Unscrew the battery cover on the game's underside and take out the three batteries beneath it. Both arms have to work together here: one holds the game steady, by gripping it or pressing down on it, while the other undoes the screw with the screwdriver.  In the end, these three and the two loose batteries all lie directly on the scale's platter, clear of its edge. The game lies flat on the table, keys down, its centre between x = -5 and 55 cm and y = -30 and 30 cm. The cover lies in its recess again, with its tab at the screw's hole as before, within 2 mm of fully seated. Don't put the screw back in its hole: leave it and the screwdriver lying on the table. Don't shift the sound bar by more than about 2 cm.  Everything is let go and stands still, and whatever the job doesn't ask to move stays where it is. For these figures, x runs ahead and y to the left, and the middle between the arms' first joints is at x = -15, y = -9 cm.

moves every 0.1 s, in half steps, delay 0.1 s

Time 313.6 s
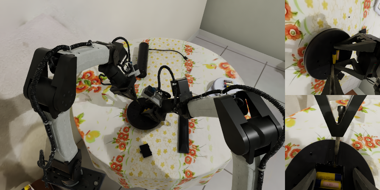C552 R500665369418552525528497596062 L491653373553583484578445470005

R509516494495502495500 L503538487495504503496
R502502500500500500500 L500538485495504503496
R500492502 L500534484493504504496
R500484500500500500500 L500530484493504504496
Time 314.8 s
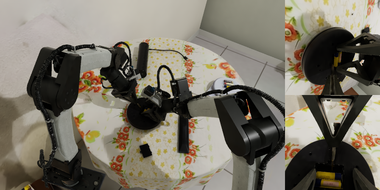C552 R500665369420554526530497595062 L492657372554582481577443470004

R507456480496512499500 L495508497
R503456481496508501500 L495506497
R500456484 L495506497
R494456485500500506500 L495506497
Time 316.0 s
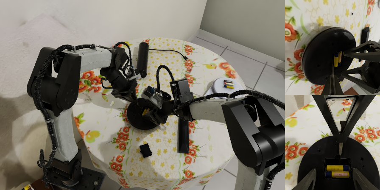C552 R501662364424559527535502594062 L492657372554582481576443470004

R498482517509500504500 L496506499
R498484517509500504500 L495506497
R498486517509500502500 L495506497
R498486515509500502500 L495506497
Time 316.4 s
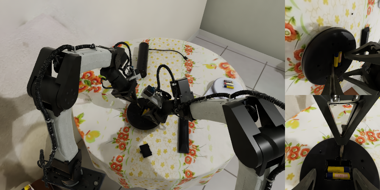C552 R501661364423558527534502594062 L492657372554582481576443470004

R499488513507500502500 L496506499
R499492511 L496506499
R500496508 L495506497
R501498506 L496506499
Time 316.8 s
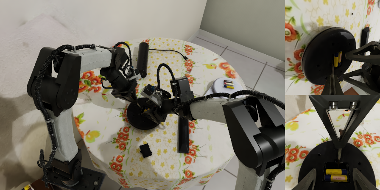C552 R500660366422556528534500594062 L492657372554582481576443470004

L495506497
R502504501 L495506497
R502504500 L495506497
R502504500 L495506497
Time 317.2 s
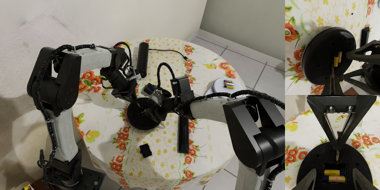C552 R500659366422556529534499594062 L492657372554582481576443470004

R501504498 L495506497
R500504498 L495506497
R500504498 L495506497
R501514498500502498500 L495506497
R501524498 L497506497
R503532497498504499505 L497506497
R505544495498506499505 L497506497
R506552492495506497500 L497506497
R507562488491506496500 L497506497
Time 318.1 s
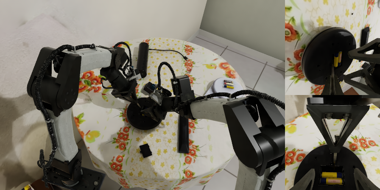C552 R500658368421553531535496594067 L492657372554582481576443470004

R511568485484506494500 L497506497
R514570482482506492500 L497506497
R517570479479508491500 L499506496
R515564480482506492500 L499506496
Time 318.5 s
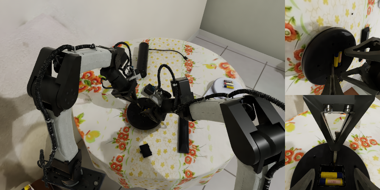C552 R500661368421553531535496594067 L492657372554582481576443470004

R517566477479508491500 L499504494499502504496
R519570477479508491500 L500502494
R520574474477508489500 L502500491499504504496
R522576474475508490500 L501498489499506504496
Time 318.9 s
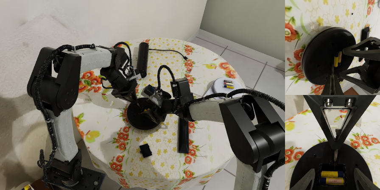C552 R500662367422554531535497594067 L492657372554582481576443470004

R521570476477508489500 L501498489499506504496
R521566476479508491500 L502498491499504504496
R518562475479508491500 L502498491
R518562475479508491500 L502498491
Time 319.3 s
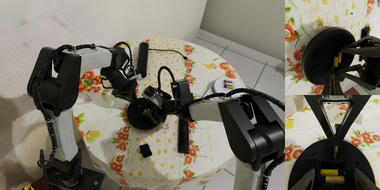C552 R501664367422555530535498594067 L492657372553582481576443469004

R516560475479508491500 L502498491
R517558477481508490500 L502498491
R515552480483506492500 L502498491
R514548480485504491500 L502498491
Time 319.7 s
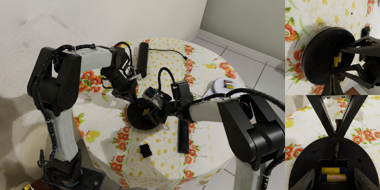C552 R501665367422555530536500593067 L492657372553582481576443469004

R514548480485504491500 L502498491
R514548480485504491500 L502498491
R515556478481504488500 L500496492
R516564475478504487500 L500496492
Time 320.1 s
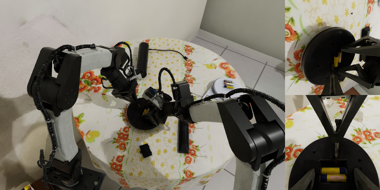C552 R501665367422555531537500593067 L492657372553582481576443469004

R518572473474504486500 L498494492496502501496
R519580468471506485500 L498492492
R520586466469506483500 L496494493494502493496
R522594464465506482500 L496498493491502488496
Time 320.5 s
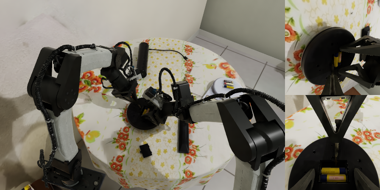C552 R501665367421554530536500593067 L492657372553582481576443468004

R522594464465506482500 L496498493491500488496
R522594464466506482500 L496500493488500485496
R523594461466508480500 L496502493485500481496
R523594461466508480500 L499502490487500483496
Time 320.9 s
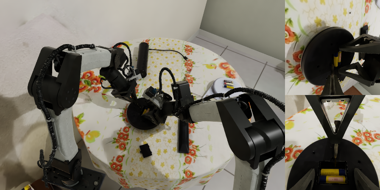C552 R501665367421553530536501593067 L492658372557579479572439468004

R525594461466508480500 L507500488489498488496
R525594461466508480500 L511498487492500494496
R525594461466508480500 L513500486495498495496
R523594461466508480500 L515500488495498495496
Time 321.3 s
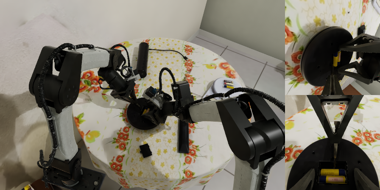C552 R501665367421553530536501593067 L492658372560577477570436470004

R525594461466508480500 L519500487495498495496
R525594461466508480500 L517500487
R525594461465508478500 L517500487
R525594459466508480500 L517500487
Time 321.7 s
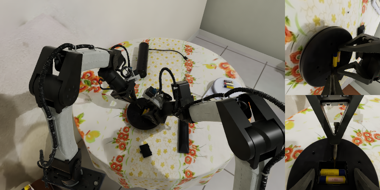C552 R501665367420553530536500593067 L492658372561576477570435471004

R525594461466508480500 L517500487
R525594461465508478500 L515498488
R525594461465508478500 L515498488
R525594461464508478500 L515498488
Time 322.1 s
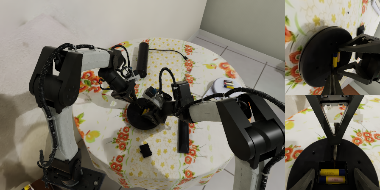C552 R501665367420553530536500593067 L492658372561576477570435471004

R525594461465508478500 L515498488
R525594461466508480500 L514500488
R525594461466508480500 L510498491
R525594461465508478500 L507498494
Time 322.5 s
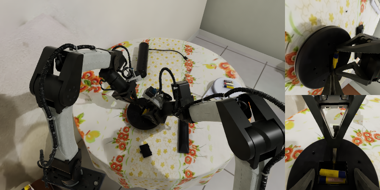C552 R501665367420553530536500593067 L493658371562575476569434471004

R525594461464508478500 L504496499
R525594461464508478500 L502496500
R525594461465508478500
R525594461465508478500
R520578466470506481500
R516562473477506483500
R511548477482504486500
R506532484489502488500
R504516491493502489500
R499502496500500492500
R499502496500500492500
R499504496500500492500
R500504494498500492470
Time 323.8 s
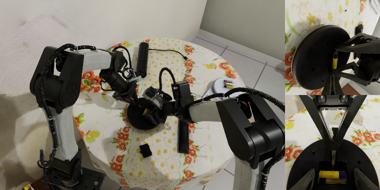C552 R501665367420553530535500593067 L494658370562575475569433472004

R500504494498500492470
R500504494498500492484
R501504498498502490493
R501504498498502490493
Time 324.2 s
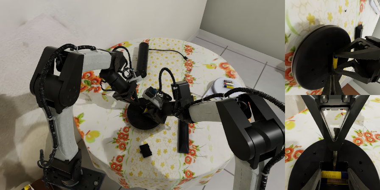C552 R501665367420553529535501594044 L494658370562575476569433472004

R501504498498502490493
R501504498498502492490
R501504498500502492490
R501504498498502490490
R501504498498502490490
R501504498498502490490
R501504498498502492490
R501504498500502492490
R501504498498502490490
R501500498499502490490 L498500500
R501498496500502492490 L495504503
R501492496500502492490 L495504503
R499488496500502492490 L495504503
R499480496500502492490 L495504503
R499474496500500492490 L495504503
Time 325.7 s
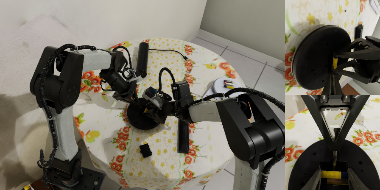C552 R500665367421553530535500594044 L494658370562575476569433472004

R499468496500500492490 L495504503
R500462498500500494490 L495504503
R498458499 L495504503
R498452499 L495502503
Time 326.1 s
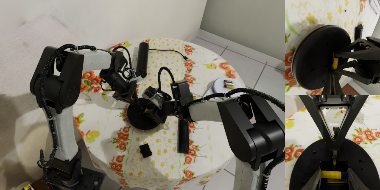C552 R501665366422556529536502593044 L494658370562574475569433472004

R496446501505498497490 L495502503
R493446504508498498490 L495502503
R491448504508496500490 L495502503
R489448505511496501490 L497502503
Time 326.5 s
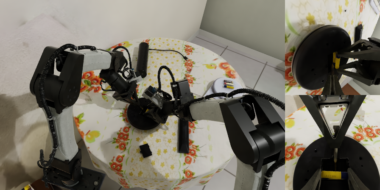C552 R502664365424559528537504593044 L494658370562574475569433472004

R489446507513496503490 L497502503
R489446507513496503490 L497502503
R489446507513496503490 L497502503
R488450509513496503490 L497502503
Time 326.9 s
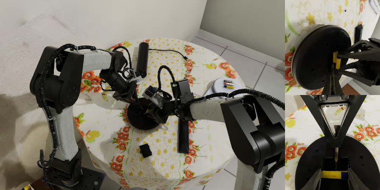C552 R502663365424559528537504593044 L494658370562574475569433472004

R488462509513496503490 L497502503
R491480504509498502490 L497502503
R496498501 L497502503
L497502503
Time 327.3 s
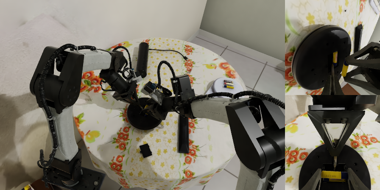C552 R501658366423556530536500593044 L494658370562574475569433472004

L497502503
L497502503
R509488504500504498490 L493500506
R516472506498508499490 L491496506
R543472516493520496490 L487492507
R566478525488532493490 L487490505
R593490532481546490490 L489490505
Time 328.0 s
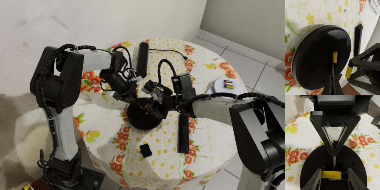C552 R502655367425557533538498592044 L494658370562574475569433471004

R611502538475558490490 L489490505
R627508538468566489490 L489490505
R635510538466572488490 L489490505
R646512537464576488490 L489490505
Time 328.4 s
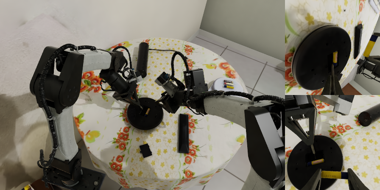C552 R520653374440565548564502577044 L494658370562574475568433470004

R649508541466580490490 L489490505
R650502540468582489490 L493490506
R652500538469584491490 L498492507
R653502535471584491490 L502492508
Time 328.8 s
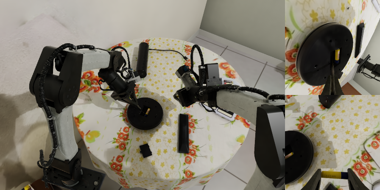C552 R541652382464574557587505548044 L492658370560575474570434472004

R655510535469584491490 L506492507
R656522531467584492490 L506492507
R655538527465586492490 L506492507
R651550519463580493490 L506494507
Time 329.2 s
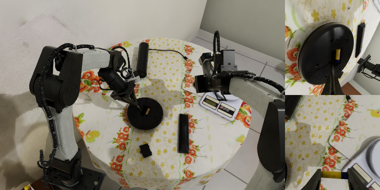C552 R560646390486577562598504517044 L492658370560576474570435472004

R648552514466572494490 L505494505
R641546512472554495490 L507494504
R634544509477536498490 L507494502
R618542509481520499490 L505494503
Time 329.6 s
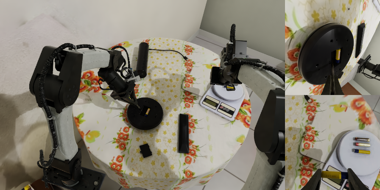C552 R580647397506582557599502487044 L492658370560576475570435472004

R602542513485510500490 L505494503
R575548518491504498490 L505494503
R556552525498502499490 L505494503
R529578509492500502490 L505496503
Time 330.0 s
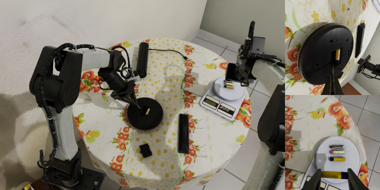C552 R597647400513582556598499478044 L492658370560576475570435472004

R515594500489500505490 L505496503
R509592494487500505490 L502496501
R507596488485500506490
R507594486485500506490
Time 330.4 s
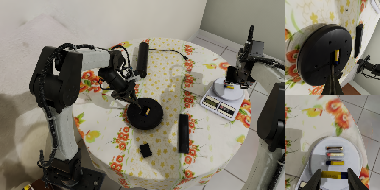C552 R598653401513583554598499479044 L492658371561575475569434472004

R506592484487502505490
R509578485489502505490
R509568487489502505490
R508558492491502504490
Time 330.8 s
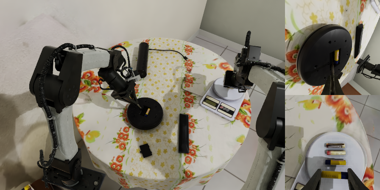C552 R598657400512584553598499479044 L492658371561575475569434472004

R508556492491502504490
R510558489489502505490
R510558489489502505490
R507552488489502505490
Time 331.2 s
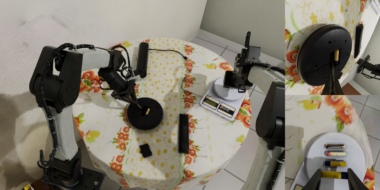C552 R598659400512584552598499479044 L492658371561575475569434471004

R504532491493502504490
R499510496
R497504497
R497506497
